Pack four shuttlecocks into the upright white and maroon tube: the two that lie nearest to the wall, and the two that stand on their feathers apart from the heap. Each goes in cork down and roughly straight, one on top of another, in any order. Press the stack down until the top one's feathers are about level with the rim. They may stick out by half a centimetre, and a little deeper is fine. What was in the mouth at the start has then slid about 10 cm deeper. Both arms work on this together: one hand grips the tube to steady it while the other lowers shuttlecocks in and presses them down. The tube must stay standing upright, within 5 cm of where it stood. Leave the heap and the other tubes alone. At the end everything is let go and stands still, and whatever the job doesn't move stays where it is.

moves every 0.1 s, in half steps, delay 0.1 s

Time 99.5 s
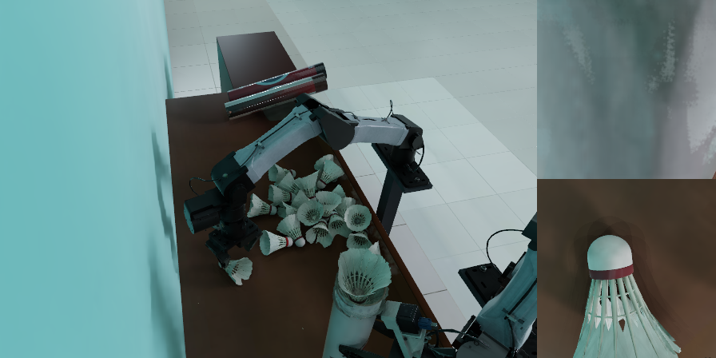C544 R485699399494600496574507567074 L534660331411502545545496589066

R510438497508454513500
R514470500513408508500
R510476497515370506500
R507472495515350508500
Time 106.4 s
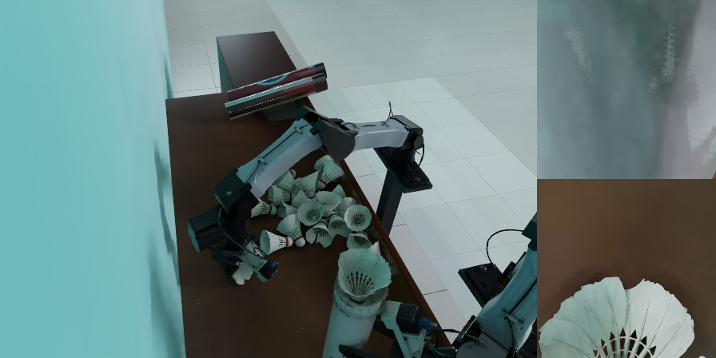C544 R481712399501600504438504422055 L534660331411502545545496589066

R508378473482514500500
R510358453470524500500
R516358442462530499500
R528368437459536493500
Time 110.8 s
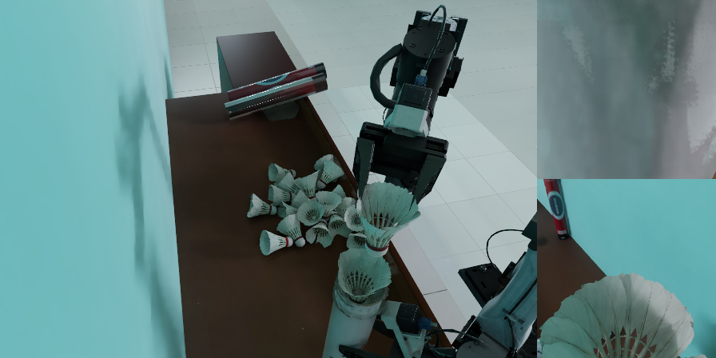C544 R536591332465526410407502537055 L534660331411502545545496589066

R484546480505506495500
R484544480505506495500
R484546480507504493500
R486548480507504493500
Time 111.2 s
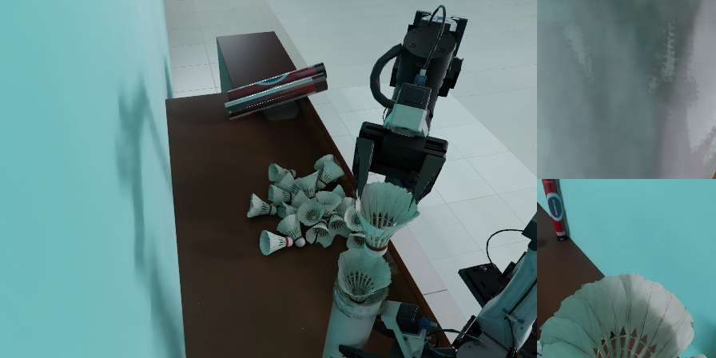C544 R536591332464526410407502537055 L534660331411502545545496589066

R486546480507504493500
R486542482505504495500
R486540482505504495500
R486540482505504495500
R488540482505504495500
R486542482505504495500
R486542482505504495500
R486542482505504495500
R486542482505504495500
R488542482505504495500
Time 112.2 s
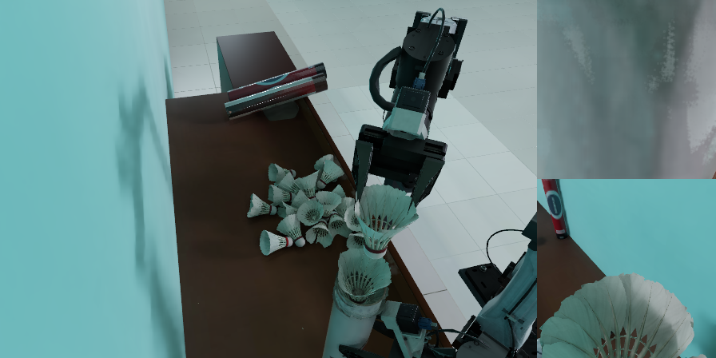C544 R536592332464526410407502537055 L534660331411502545545496589066

R488540484507504493500
R491532491505504495500
R495518495
R496510498
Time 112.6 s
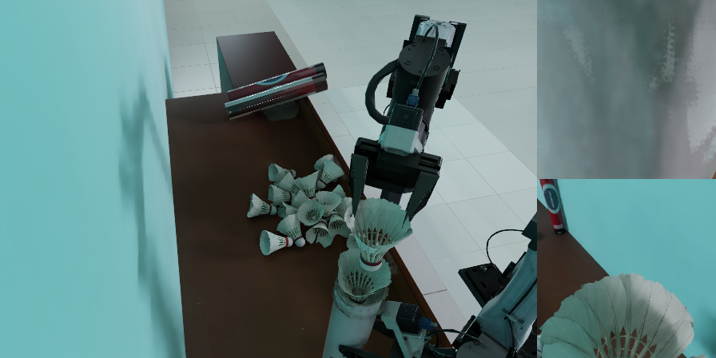C544 R535596330464528411408503538055 L534660331411502545545496589066

R496510498
R496510498
R497510496
R497510496
R499524496
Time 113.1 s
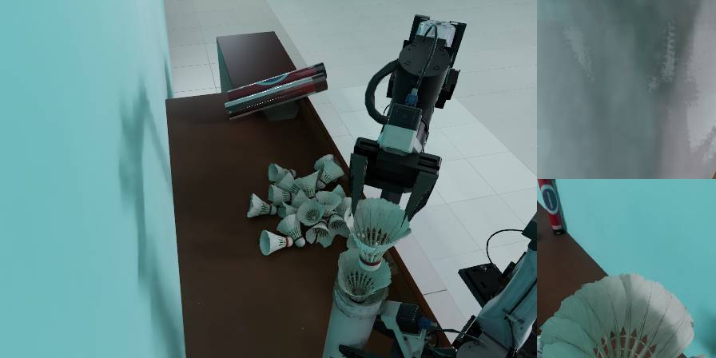C544 R534596330463528411408503539055 L534660331411502545545496589066

R499540496
R500568498
R504572502
R507566509
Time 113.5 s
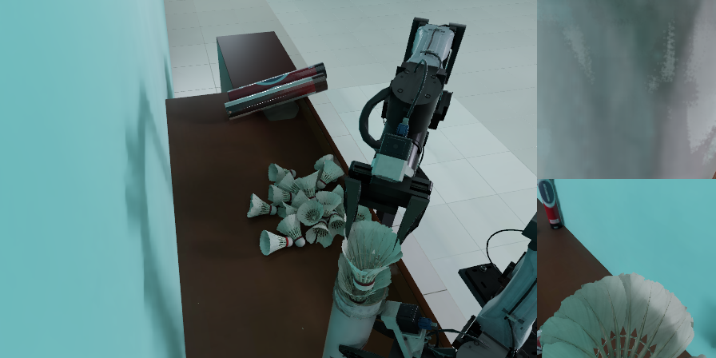C544 R533609328464530412408503539055 L534660331411502545545496589066

R510554515
R508558517
R506570515
R507572511508500497500
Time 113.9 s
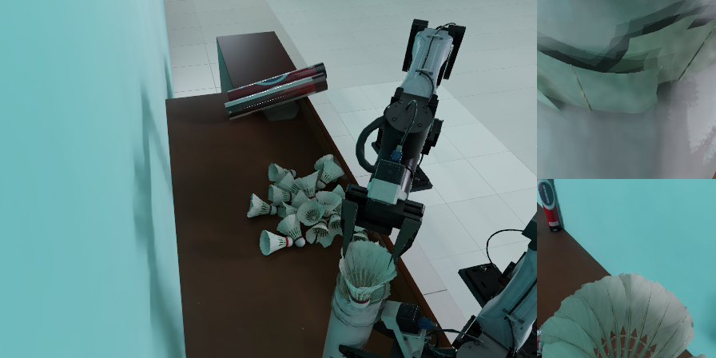C544 R534613329463522410408503539055 L534660331411502545545496589066

R505588507515500494500
R503602506517500492500
R503612504519500492500
R504620502523500491500
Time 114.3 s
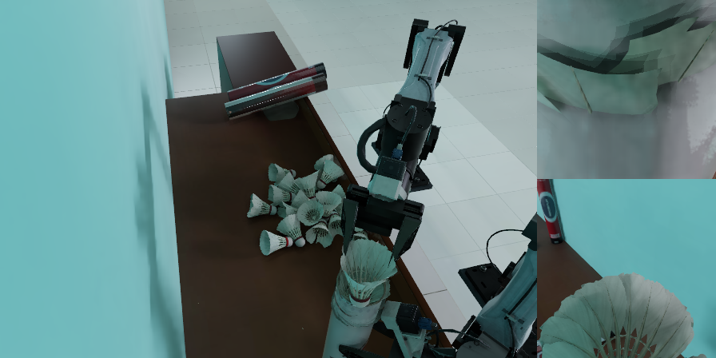C544 R534614329462517409408504539055 L534660331411502545545496589066

R502624502526500489500
R502628502528500489500
R502632502528500487500
R502638500530500488500
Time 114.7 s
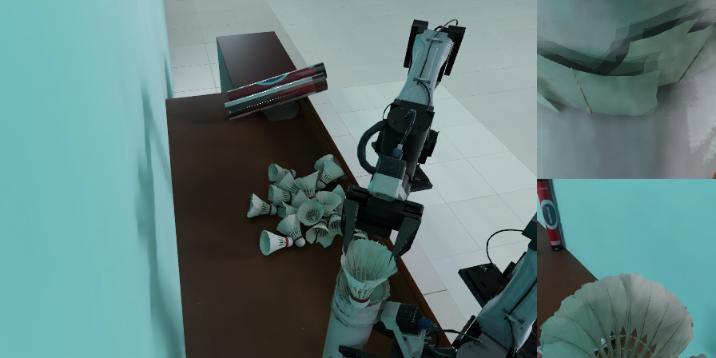C544 R534614329462514409408504539055 L534660331411502545545495589066

R502644500530500488500
R502648500532500488500
R502648500534500486500
R502648500536500486500
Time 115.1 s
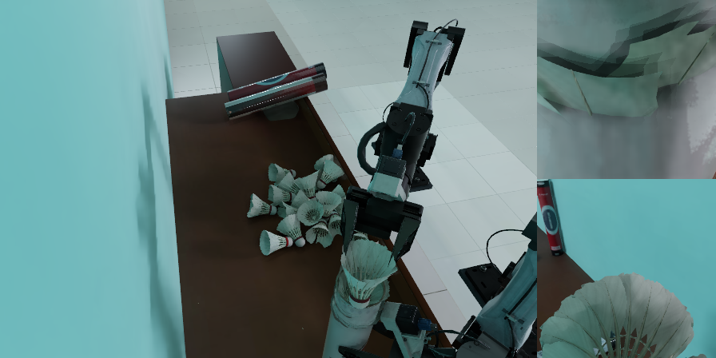C544 R534614329462511408408504539055 L534660331411502545544495589066

R502646500536500486500
R502646500536500486500
R502646500536500486500
R502646500536500486500
R502646500536500486500
R502646500536500486500
R502646500536498486500
R502646500536500486500
R502646500536500486500
R502646500536500486500
R502646500536498486500
R502646500534500486500
R502646500534500486500
R502646500536500484500
R502646500536500484500
R502646500536500484500
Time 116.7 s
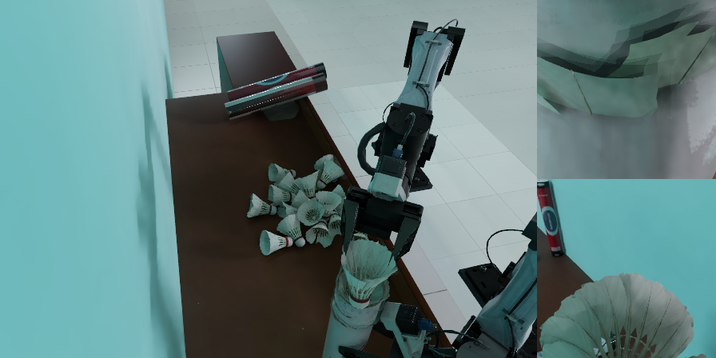C544 R534614329462511408408504539055 L534660331411502545544495589066

R502646500536500484500
R502646500536500484500
R502646500536498484500
R500500500500500500500
hold
R500510500
R500512500 L497498496
R500510500 L491498489504492497500
R500508500 L492498487504492497500
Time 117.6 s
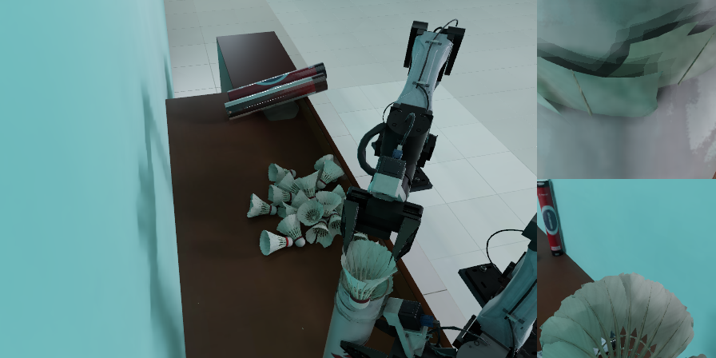C544 R534614329462511408408504539055 L535660333412502548548497588066

R500510500 L492498487504492497500
R500492500504500499500 L492498487504492497500
R500474500506500497500 L492498487504492497500
R503452506513500496500 L492498487504492497500
R504434515513500496500 L492498485504492497500
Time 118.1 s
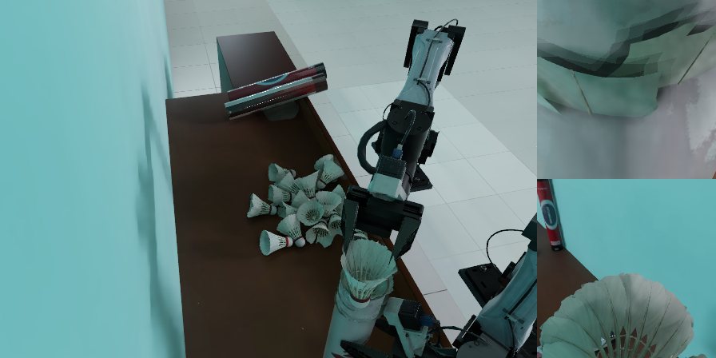C544 R534614329462516409408504539055 L535660333413501548548497587066

R507436521508500497500 L492498487502492498500
R507438523502500500500 L491498489502494498500
R509436523498500502500 L493500491502494498500
R509432525498500502500 L493500491
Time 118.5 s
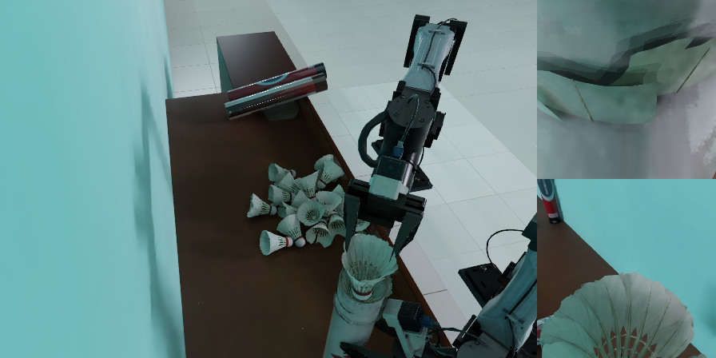C544 R535615332463531412408504540055 L535660332412502547547496588066

R507426523494498503500 L495500491
R507418525491498505500 L495500493
R509418527491498505500 L495500493
R507420525491498505500 L495500493
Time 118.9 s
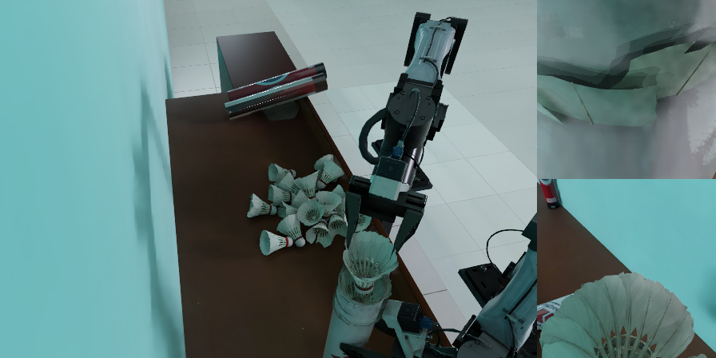C544 R536614334464536414408504540055 L535660332411502546546495589066

R506424519489498507500 L495500493
R504428515487498506500 L495500493
R502432512487500506500 L495500493
R502432512487500506500 L497500494
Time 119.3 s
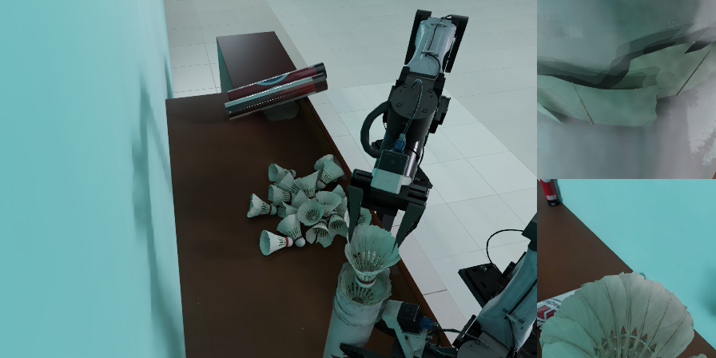C544 R537613335464536414408504540055 L535660332411502546546494589066

R502432512487498506500 L497500494
R502434512487498506500 L497500496
R502434512487498506500 L497500496
R502434512487498506500 L497500496
R502434512487498506500 L497500496
R502434512487498506500 L497500496
R503438510489500507500 L497500496
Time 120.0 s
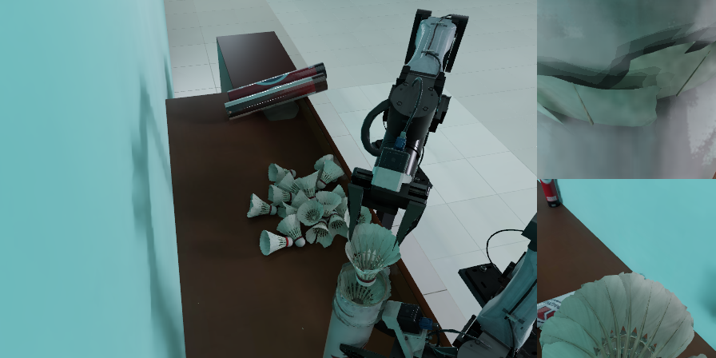C544 R537610336464534413408504540055 L535660331411502546545494589066

R503456506493500505500 L497500496
R502484502 L497500496
R500506500 L497500496
R498512500 L497500496
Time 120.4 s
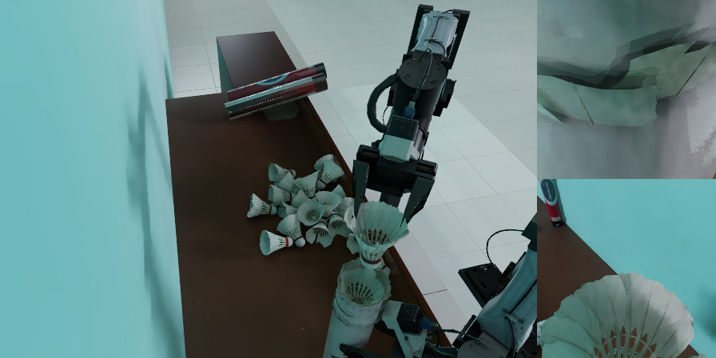C544 R537603336463529412408504540055 L535660331411502546545494589066

R498512500 L496500498
R498512500
R498512500
R498512500
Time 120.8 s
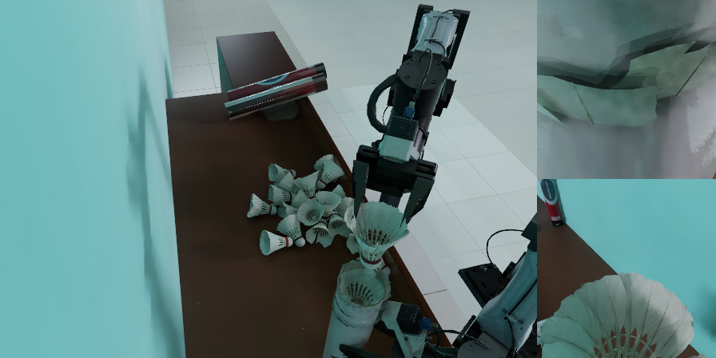C544 R537603336463530412408504540055 L535660331411502545545494589066

R498512500
R498512498
R500510498
R500510498
R498510498
R498510498
R497520496
R497532494
R493558489
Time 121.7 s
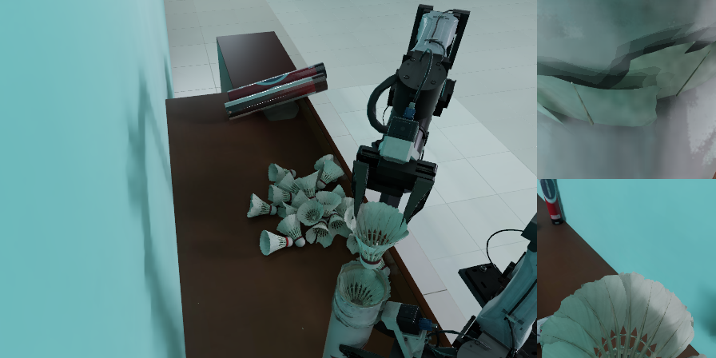C544 R537603336463528411408503539055 L534660331411502545545494589066

R494588487
R495608491509498495500
R497614496509500495500
R496618498509500495500
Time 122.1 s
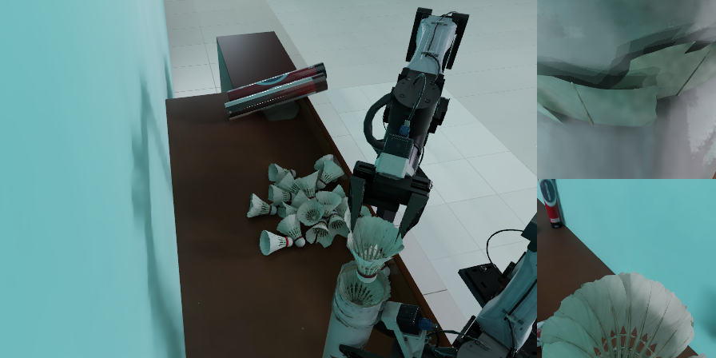C544 R537612335463527411408503539055 L534660331411502545545494589066

R498614500509500495500
R498592502509500495500
R498586502509500495500
R496582499508500497500
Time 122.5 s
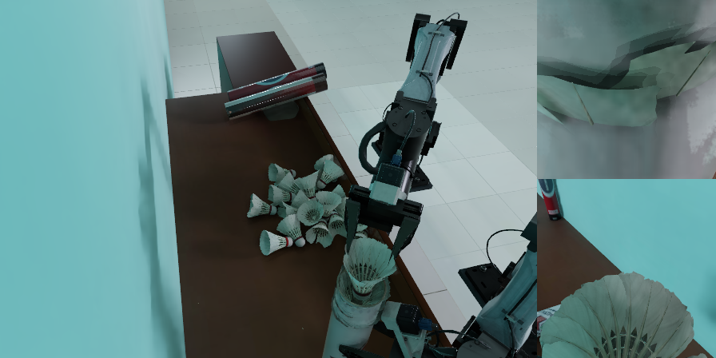C544 R537621335463526411408503539055 L534660331411502545545495589066

R496584499509500495500
R496582499511500495500
R496582498511500495500
R496576498511500495500
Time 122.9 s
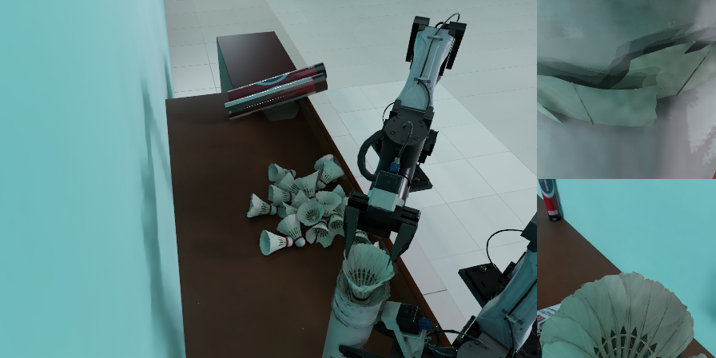C544 R537624335463525411408503539055 L534660331411502545545495589066

R496578498513500494500
R496580498513500494500
R496584498513500494500
R496590498513500494500
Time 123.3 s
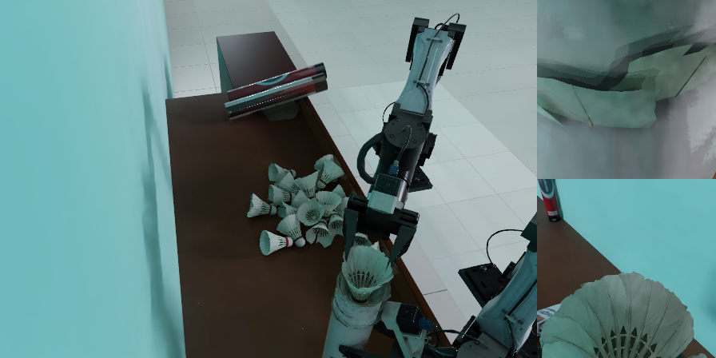C544 R537626335463524410408503539055 L534660331411502545545495589066

R498586498513500494500
R498582500515500494500
R498582500515500492500
R498582500515500492500
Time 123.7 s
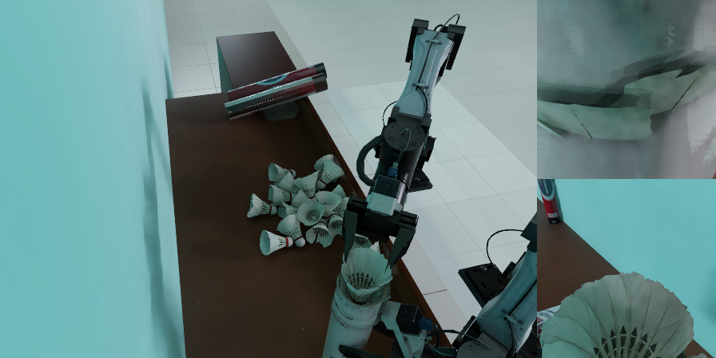C544 R537626335463523410408503539055 L534660331411502545545495589066

R498582500515500492500
R498582500515500492500
R498582500515500492500
R498582500515500492500
R498580500517500492500
R498578500517500492500
R498578500517500492500
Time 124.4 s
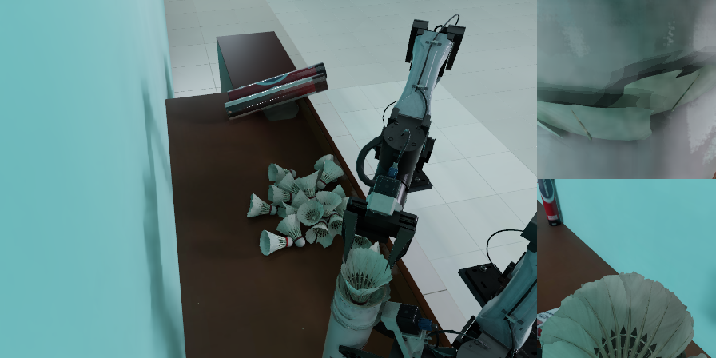C544 R537626335462522410408503539055 L534660331411502545545495589066

R498536500517500492527
R498496498517500492527
R499460496513500494514
R493390489494500503500
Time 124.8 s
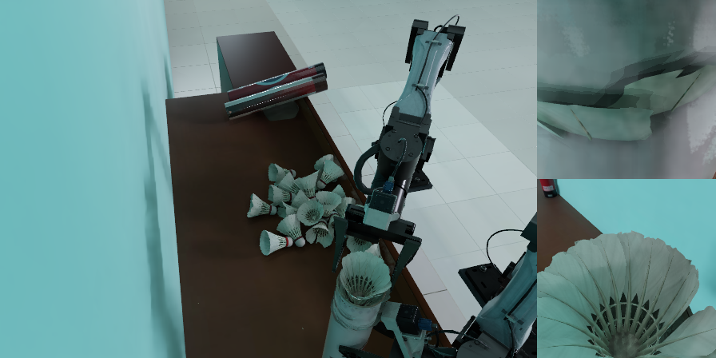C544 R537633337464538415408503540081 L534660331411502545545495589066

R490376481487500504500
R491402479492500503500
R486418466500500500500
R482428453508500497500
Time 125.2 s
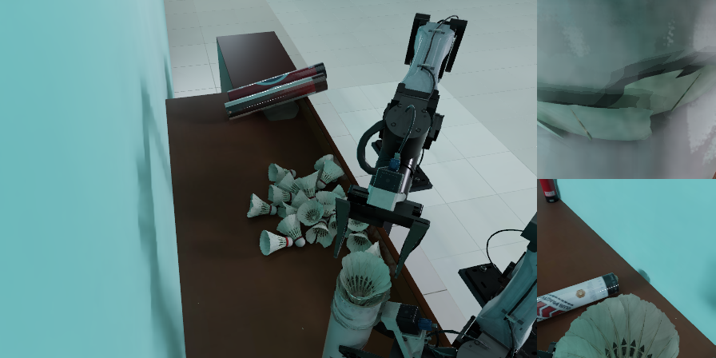C544 R536619334464538415408503540081 L534660331411502545545495589066

R484432456504500497500
R486432464498500500500
R495444479498500500495
R498456486500500500495
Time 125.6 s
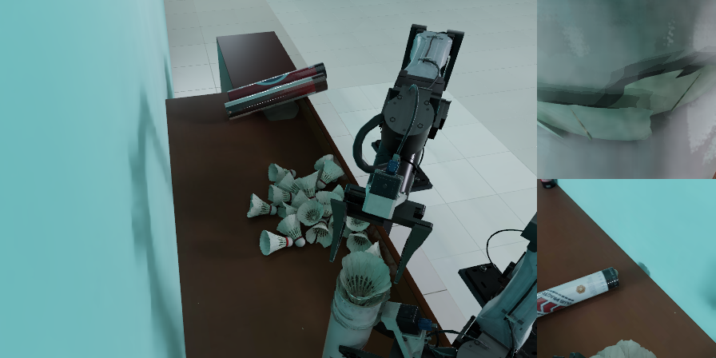C544 R534613329466546418408503540079 L534660331411502545545495589066

R499470492502500498460
R499476494502500498460
R499486494502500498477
R501492494500500500495
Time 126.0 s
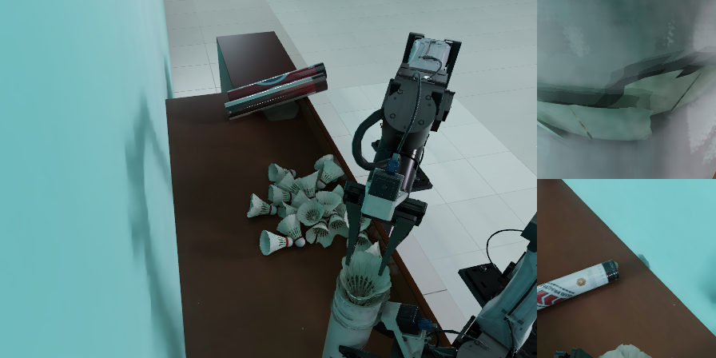C544 R534613328467551421408503540035 L534660331411502545545495589066

R501510494504500499500
R501526496509500495500
R501538496511500495500
R501540494511500495500
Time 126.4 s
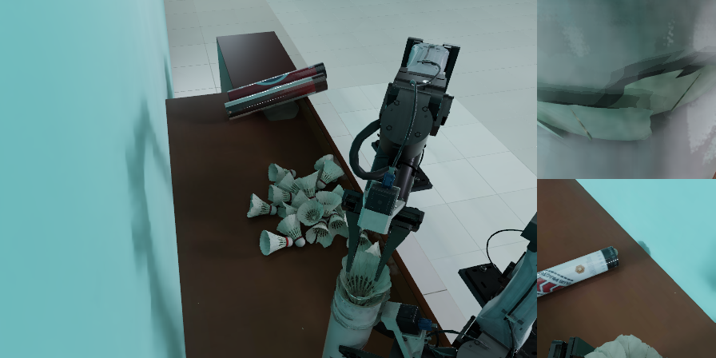C544 R534619329469557424409503540034 L534660331411502545545495589066

R501538496506500497500
R501544496
R500552498
R503558504 L504500502
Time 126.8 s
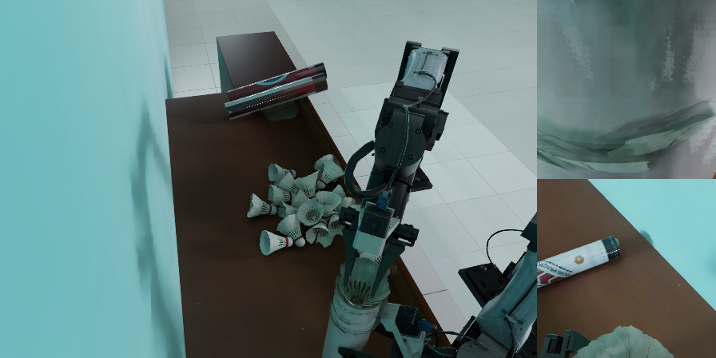C544 R534624328470558424408504540034 L534660330410502543543494590066

R503550506 L505502505
R505536507 L505502507496504501500
R505546509506500497500 L505500507496504501500
R505552509508500497500 L505500507496504501500
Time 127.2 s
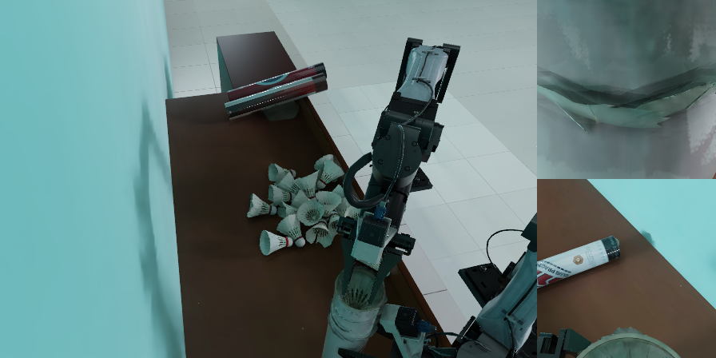C544 R534627328469556423408504540034 L534660330410502543543494590066

R503558506510500497500 L505500507
R503564506511500495500 L505500505
R503570506513500496500 L505500505
R503576506515500494500 L505500505
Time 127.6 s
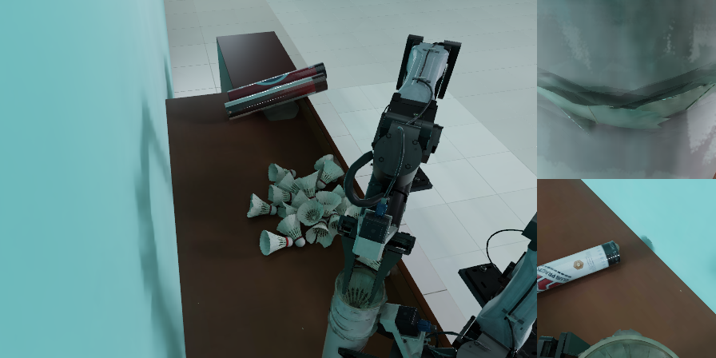C544 R534627328468553422408504539034 L534660330410502544543494590066

R503580506517500494500 L505500505
R503580506517500494500 L505500505
R503580506517500492500 L503500504
R503580506519500492500 L503500504
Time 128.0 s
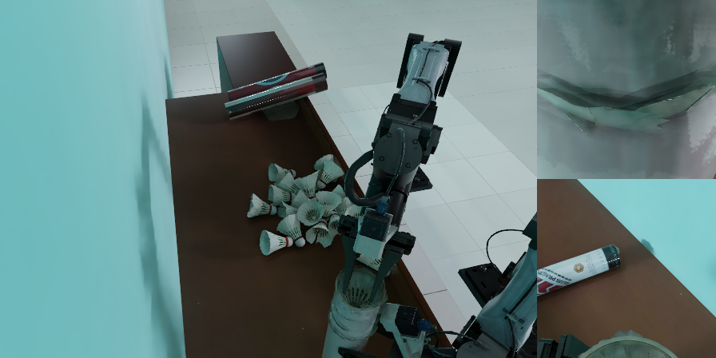C544 R534627328468552421408504539034 L534660330410503544543494590066

R503580506519500492500 L503500504
R501580506519502492500 L503500504
R501580506519502492500 L503500504
R501580506519502492500 L503500504
R503580506519500492500 L503500504
R503580504519500492500 L503500504
R503566504517500492500 L503500504
R503552504515500494500 L503500504
R502520502513500496500 L503500504
R500490502508502497500 L503500504
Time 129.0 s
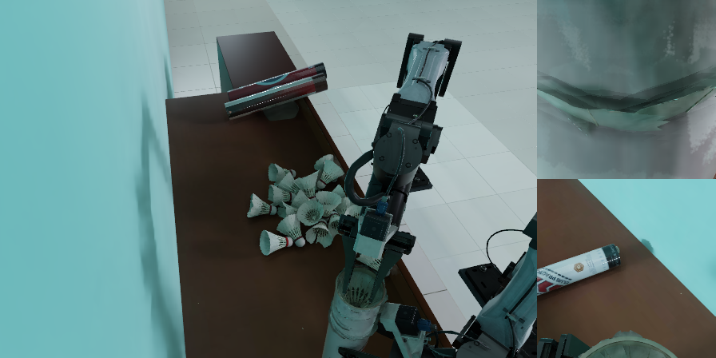C544 R534627329469555422408504539034 L534660331411502545545495589066

R499476496
R498446498496502501509 L498500498502498500527
R499418504489502505509 L497500496502498500527
R501418504487502506500 L497500496504498499514
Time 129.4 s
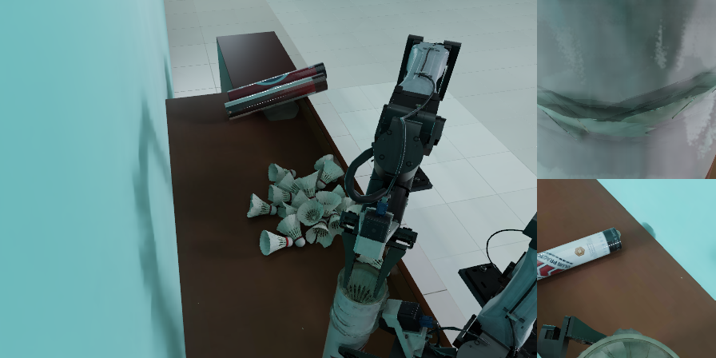C544 R535625330470559425408504539042 L535660332411502546546499589092

R509424523489502507522 L495502493506496497500
R518430547491502505522 L495502493507496495500
R526426566491502505531 L495504493509496495500
R529416574487502506522 L495502491509496495500
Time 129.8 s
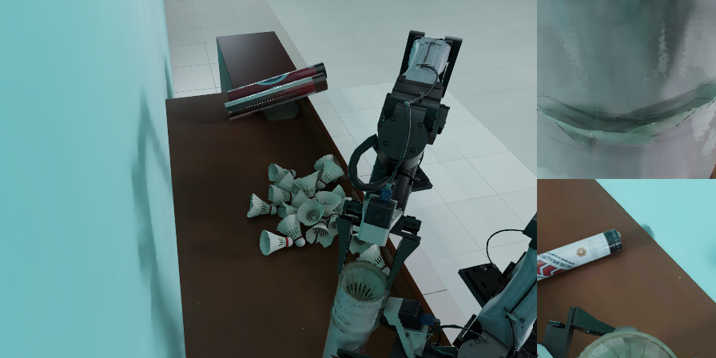C544 R537622334471560425408504539075 L535660332412502547547499588092

R525422560487502506517 L504498488507494495500
R518436545489502507508 L510496483507492493500
R509454525491502505500 L527486475505486493500
R504464515494502503500 L539474467501482496500
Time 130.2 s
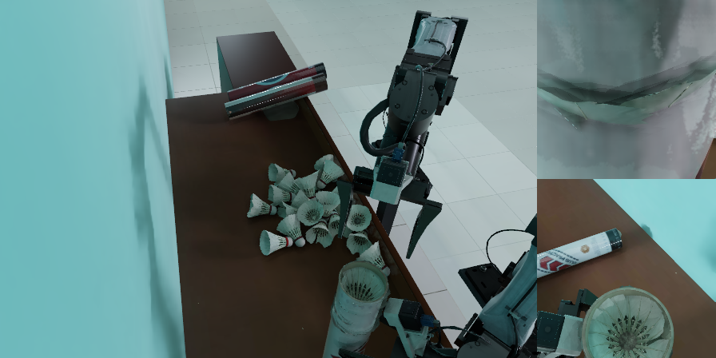C544 R540616341470557424408504539092 L536660332411503546546496589092

R503462510491502505500 L534474468500484500500
R503462510491502505500 L530482474498484500500
R503462510491502505500 L529492480502486496500
R503458510491502505500 L527492479502486496500
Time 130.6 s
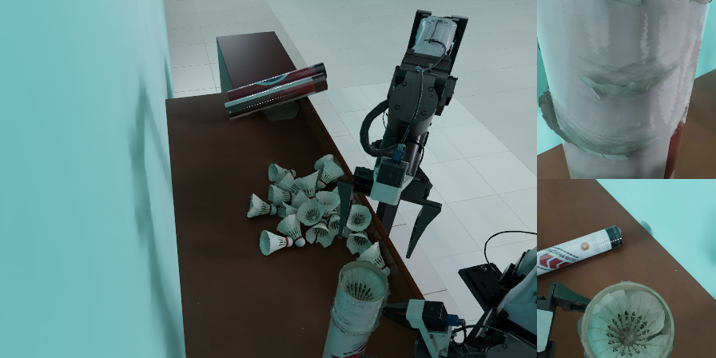C544 R540617342470558424408504539092 L543657329408505539539496592092

R503456510491502505500 L521490480500486498500
R503456510491502505500 L518494482502488496500
R503456510491502505500 L514496484504490497500
R503456510489502505500 L512496483502488496500
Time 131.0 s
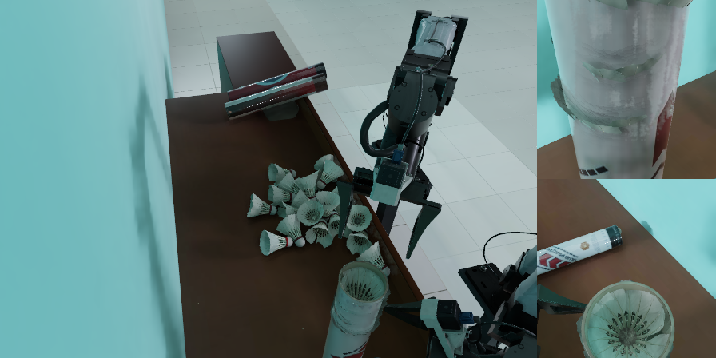C544 R540617342470558424408504539092 L547656327407506535535497594092

R503456510489502505500 L514496484504488497500
R501460510491502505500 L514496484504488497500
R501468508494502503500 L508498483504490497500
R501472506494502503500 L504500486505492495500
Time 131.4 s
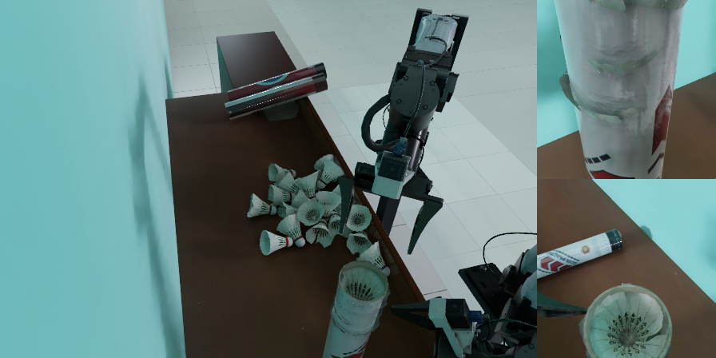C544 R540615342470557423408504539092 L549656326405506532532499595092

R501472506494502503500 L502500488506494497500
R501472506494502503500 L500496486504494499500
R501472506494502503500 L498498486504492497500
R501472506494502503500 L500498486506494497500
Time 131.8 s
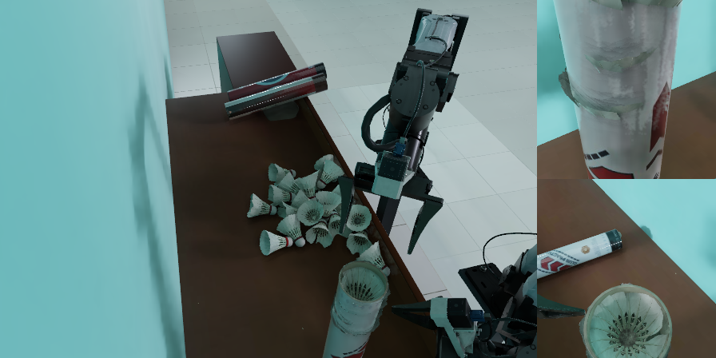C544 R540615342470557423408504539092 L549656327406506532532499595092

R499474506496502503500 L500498486506494497500
R499480506 L498500486506494497500
R498488502 L498498486506494497500
R500492500 L498498488506494497500
